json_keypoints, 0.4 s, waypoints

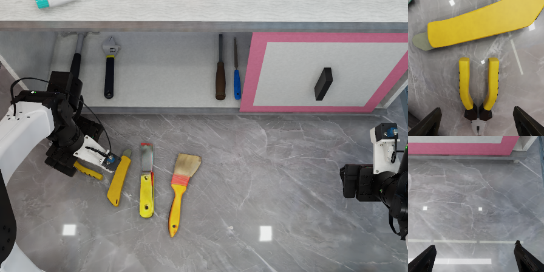R 262 -345 121, 57 0 -82, 0 -100 0, 92. L 327 281 55, 2 0 -100, -89 45 -2, 85. Camera -1 -9 879, 42 1 -91, 0 -100 -1
{"right": {"points": [193.3, -345.0, 219.9, 261.5, -288.6, 121.2, 262.0, -400.9, 121.3]}, "left": {"points": [324.0, 280.3, 175.4, 279.8, 304.6, 54.4, 373.7, 257.1, 56.3]}}

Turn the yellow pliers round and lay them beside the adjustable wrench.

{"right": {"points": [193.3, -345.0, 220.1, 261.5, -288.3, 121.5, 261.9, -401.2, 121.5]}, "left": {"points": [322.6, 280.8, 192.5, 270.6, 277.3, 72.1, 376.0, 285.0, 72.8]}}
